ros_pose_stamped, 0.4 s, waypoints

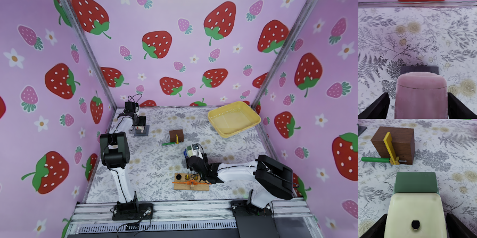R 269 -27 79, 79 19 -58, 22 -97 -1, 75. L 523 336 105, 55 -1 -83, -2 -100 -1, 75. Camera -128 76 911, 64 -2 -77, -3 -100 0
right_pose: {position: {x: 0.2686, y: -0.0268, z: 0.0786}, orientation: {x: -0.883, y: -0.098, z: -0.455, w: 0.055}}
right_gripper: {position: 0.0746}
left_pose: {position: {x: 0.5226, y: 0.3357, z: 0.1049}, orientation: {x: -0.957, y: 0.013, z: -0.288, w: 0.001}}
left_gripper: {position: 0.0752}

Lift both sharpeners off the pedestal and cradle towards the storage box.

right_pose: {position: {x: 0.2701, y: -0.0226, z: 0.0800}, orientation: {x: -0.881, y: -0.103, z: -0.458, w: 0.065}}
right_gripper: {position: 0.0516}
left_pose: {position: {x: 0.5242, y: 0.3331, z: 0.1054}, orientation: {x: -0.956, y: 0.019, z: -0.294, w: -0.005}}
left_gripper: {position: 0.0514}
